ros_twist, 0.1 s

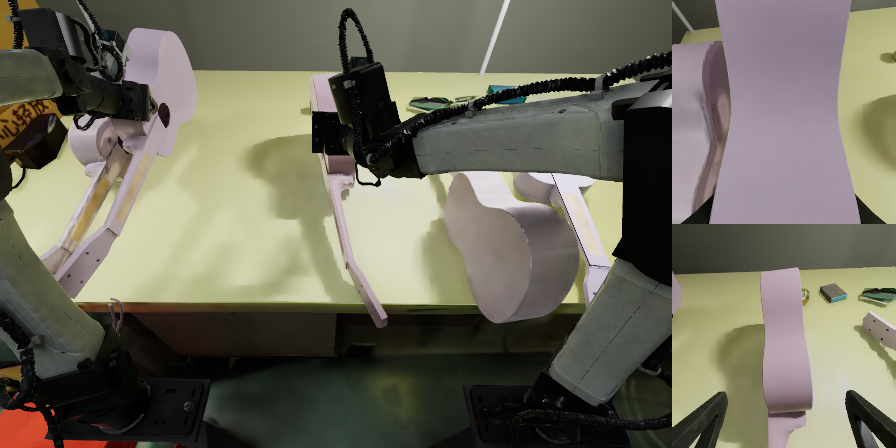R 432 -12 209, 89 18 -42, 15 -98 -10, 93. L 519 424 201, 79 4 -61, -2 -100 -9, 65. Camera -90 -1 549, 64 1 -77, 2 -100 0

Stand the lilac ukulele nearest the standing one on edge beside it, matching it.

right_twist: {linear: {x: -0.017, y: -0.011, z: -0.103}, angular: {x: -0.17, y: 0.16, z: 0.02}}
right_gripper: {position: 0.094}
left_twist: {linear: {x: -0.040, y: 0.045, z: -0.179}, angular: {x: -0.13, y: 0.44, z: 0.14}}
left_gripper: {position: 0.023}
